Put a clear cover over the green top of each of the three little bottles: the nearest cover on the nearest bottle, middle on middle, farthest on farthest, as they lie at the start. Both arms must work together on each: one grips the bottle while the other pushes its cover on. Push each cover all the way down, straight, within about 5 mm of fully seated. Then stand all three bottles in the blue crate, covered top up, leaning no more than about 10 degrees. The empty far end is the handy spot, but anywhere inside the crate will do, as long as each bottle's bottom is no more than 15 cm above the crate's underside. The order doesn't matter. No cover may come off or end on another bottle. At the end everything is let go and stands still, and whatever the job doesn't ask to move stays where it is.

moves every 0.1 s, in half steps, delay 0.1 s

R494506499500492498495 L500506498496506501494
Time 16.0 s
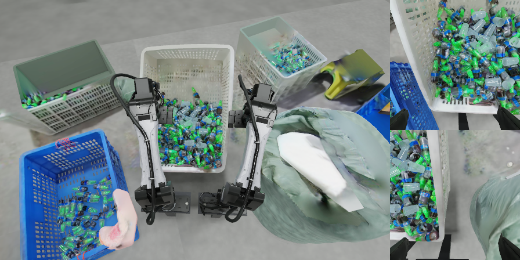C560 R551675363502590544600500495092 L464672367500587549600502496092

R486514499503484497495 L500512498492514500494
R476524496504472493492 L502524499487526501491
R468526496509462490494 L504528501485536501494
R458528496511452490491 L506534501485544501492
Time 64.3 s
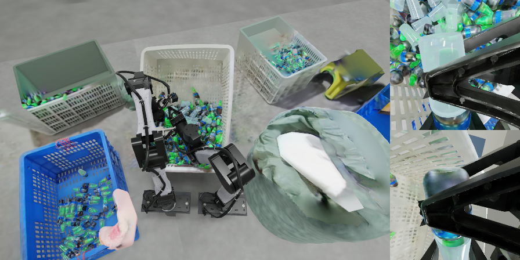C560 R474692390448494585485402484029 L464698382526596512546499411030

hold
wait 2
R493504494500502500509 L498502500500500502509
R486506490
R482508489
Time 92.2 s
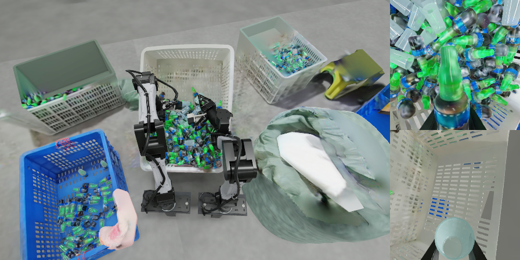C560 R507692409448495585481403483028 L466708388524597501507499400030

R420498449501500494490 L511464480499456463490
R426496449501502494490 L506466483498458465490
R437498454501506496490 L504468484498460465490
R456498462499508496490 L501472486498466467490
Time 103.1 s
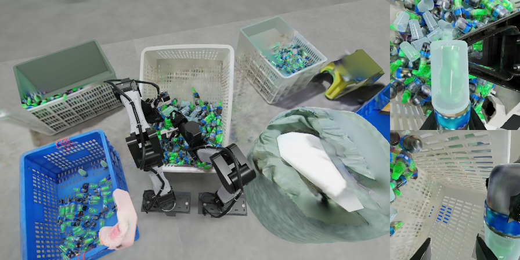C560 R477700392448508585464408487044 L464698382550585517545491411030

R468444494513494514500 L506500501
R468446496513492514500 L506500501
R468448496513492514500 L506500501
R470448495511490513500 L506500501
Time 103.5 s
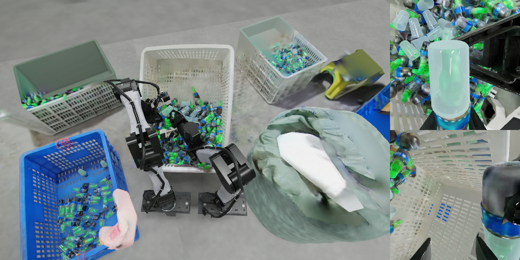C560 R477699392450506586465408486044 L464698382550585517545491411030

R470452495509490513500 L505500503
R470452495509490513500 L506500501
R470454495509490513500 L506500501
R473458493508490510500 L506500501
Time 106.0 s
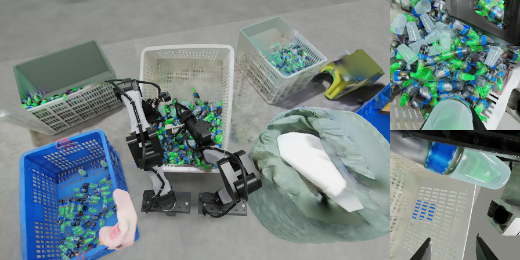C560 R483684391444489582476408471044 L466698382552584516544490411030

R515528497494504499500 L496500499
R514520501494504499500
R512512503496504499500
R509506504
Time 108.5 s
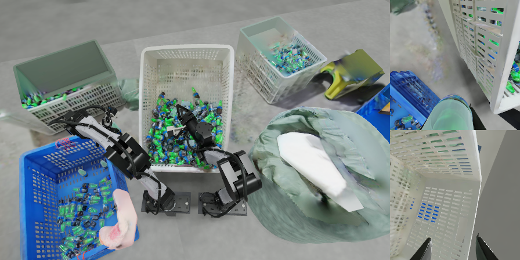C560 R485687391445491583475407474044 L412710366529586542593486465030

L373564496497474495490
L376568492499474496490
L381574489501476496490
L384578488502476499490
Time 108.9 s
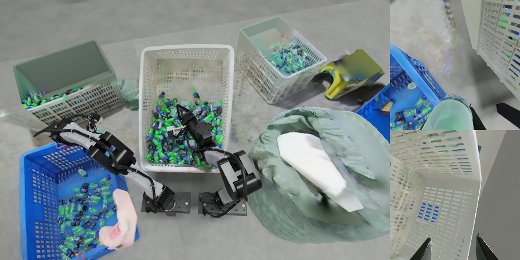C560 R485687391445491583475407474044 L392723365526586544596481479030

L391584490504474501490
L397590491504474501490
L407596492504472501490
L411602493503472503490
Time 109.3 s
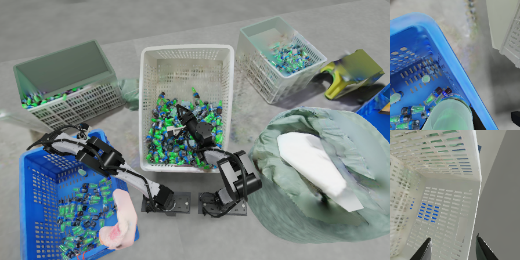C560 R485687391445491583475407474044 L373742362519586547598483492030

L420608491503470505490
L424610490503470505490
L436618484503468505490
L448630479502468500490
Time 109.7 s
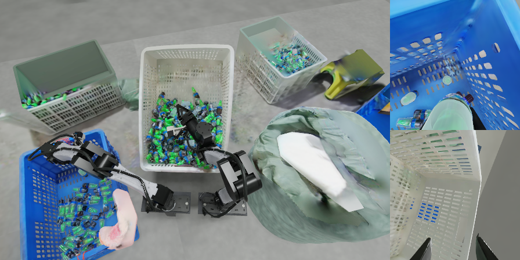C560 R485687391445491583475407474044 L360757362506585552600491503030

L459642474500466498490
L464646471500466498490
L474648471500468498490
L480648472500470498490
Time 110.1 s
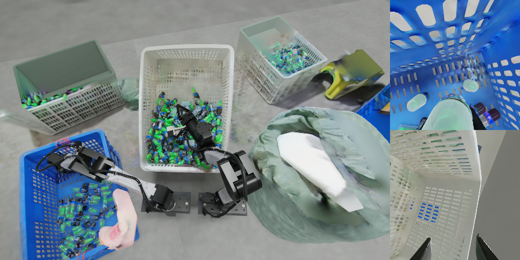C560 R485687391445491583475407474044 L350781360490583555598499519030

L492640475499474496490
L501634478498480493490
L502616484497486495490
L493596488499490498490
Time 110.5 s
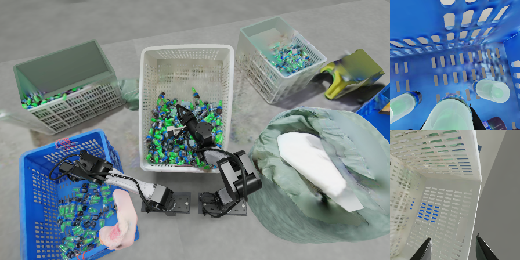C560 R485687391445491583475407474044 L351804358487584553596498528030

L481566493501492502490
L476546498503494505490
L476522498501494504490
L480510497501496504490
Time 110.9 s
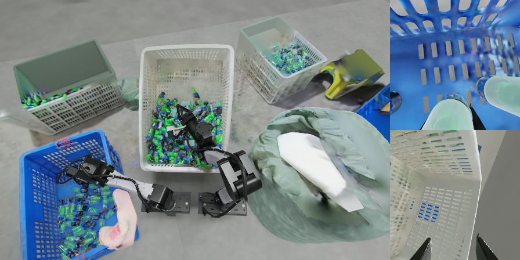C560 R485687391445491583475407474044 L351814357487584552596497529030

L480500497501496504490
L480500497
L483500496
L483500496
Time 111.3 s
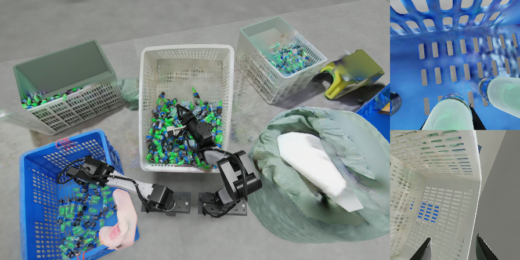C560 R485687391445491583475407474044 L350814358486584553596498529030

L489504495
L493504496
L497502497
hold
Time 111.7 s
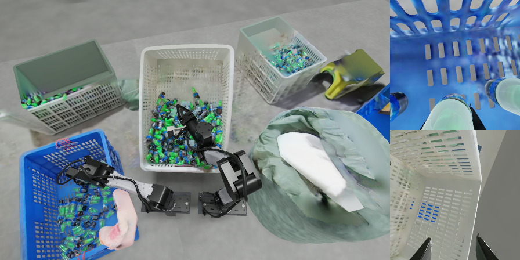C560 R485687391445491583475407474044 L349815357485584552595498530030

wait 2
L500506498
L500514498
L503518497
L505522497
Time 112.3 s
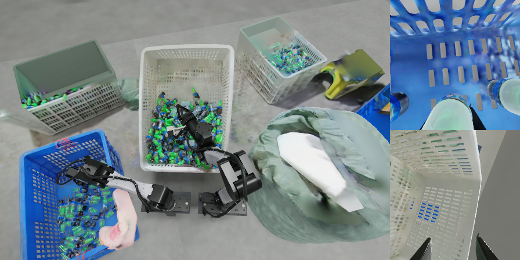C560 R485687391445491583475407474044 L349816357484584553595499531030

L503520497
L500512498
L500508498
L500506500
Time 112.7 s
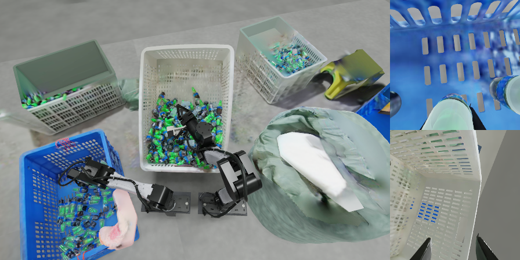C560 R485687391445491583475407474044 L349819356484584552595498531030

L500504502
L502504500
L504504499
L504504499
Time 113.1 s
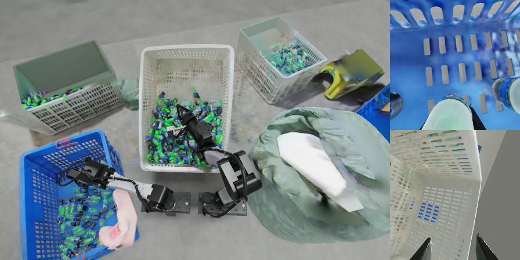C560 R485687391445491583475407474044 L349819356484584553595499531030

L504504499
L504504499
L504504499
L504504499
L504504499
L504504499
L504504501
L504504499
L504504499
L504504501500502498527
L504504501500502498527
L502502500500502500517
L495492503
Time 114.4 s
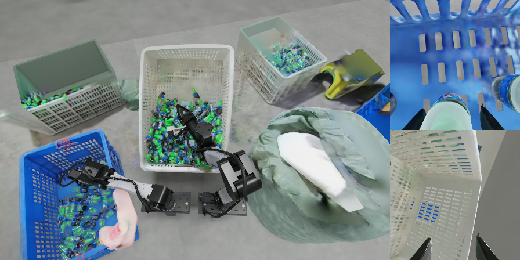C560 R485687391445491583475407474044 L350821356485584552595498531055

L493486504
L493486504
L488480497
L484472490
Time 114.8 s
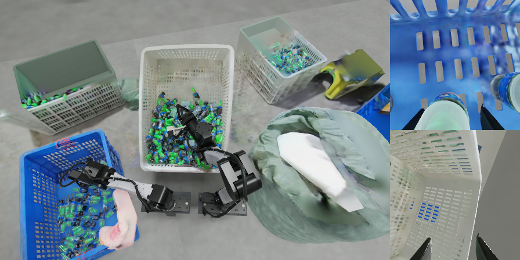C560 R485687391445491583475407474044 L350821356485584552595498530055

L486458482
L487444476
L490426473
L487410476502500507500
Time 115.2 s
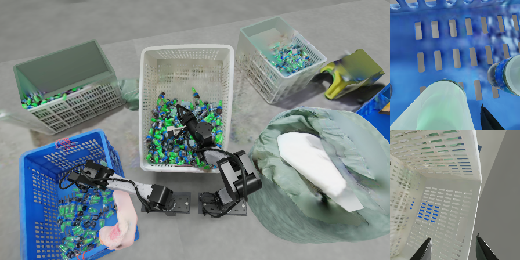C560 R485687391445491583475407474044 L352820352487585552595496531055

L484384482502500509500
L483366484504502509500
L484358490504502509500
L485360494504502507500
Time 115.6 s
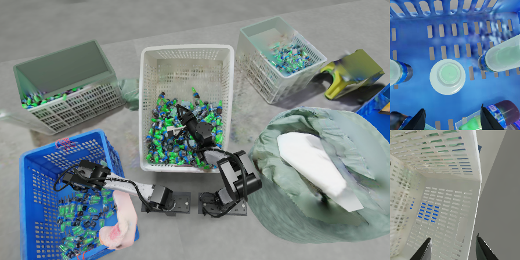C560 R485687391445491583475407474044 L352805347487585552595496531055

L490376498502502507500
L494390501503500505500
L498408500
L498420500
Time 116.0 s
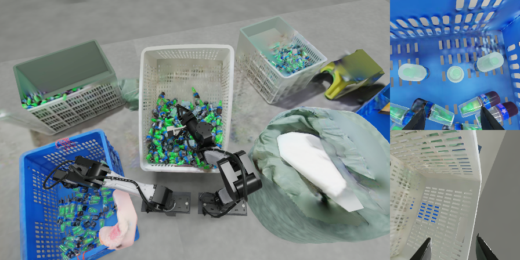C560 R485687391445491583475407474044 L351791347486584552595497531055

L498442500
L498458501
L500468502
L502470500
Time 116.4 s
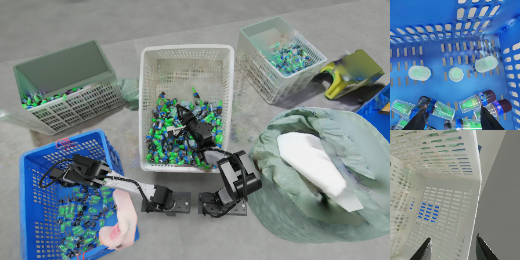C560 R485687391445491583475407474044 L350786347485584552595497531055

L502470500
L500470500
L495470503
L495478503
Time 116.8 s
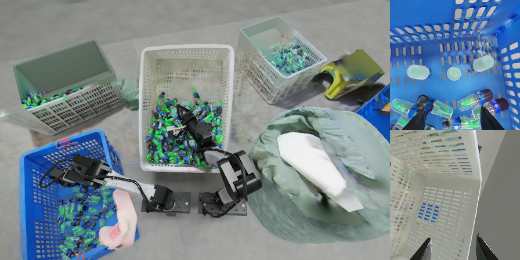C560 R485687391445491583475407474044 L351784347485584552595497531055

L500490502
hold
L502506499
L502504499
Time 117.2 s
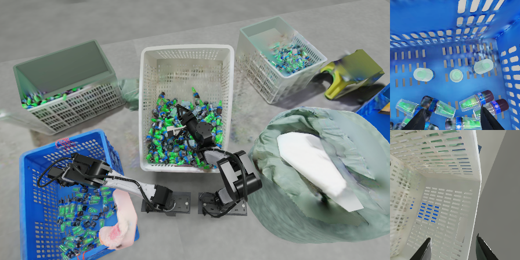C560 R485687391445491583475407474044 L350782347484583553595499531055

L502504500
L502504500
hold
hold
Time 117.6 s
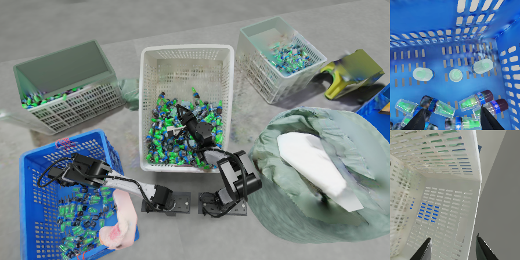C560 R485687391445491583475407474044 L350782347484583553595498531055

hold
hold
hold
hold
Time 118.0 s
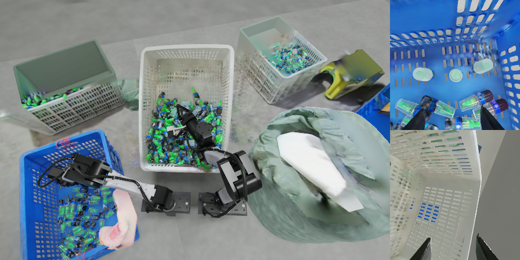C560 R485687391445491583475407474044 L350782347484583553595498531055

hold
hold
hold
hold
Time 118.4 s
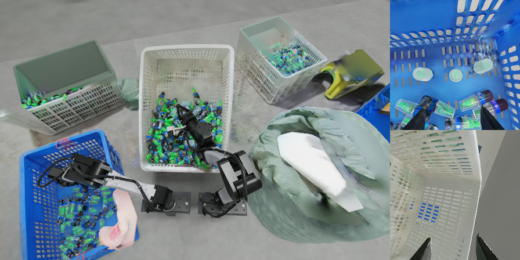C560 R485687391445491583475407474044 L350782347484583553595498531055

done
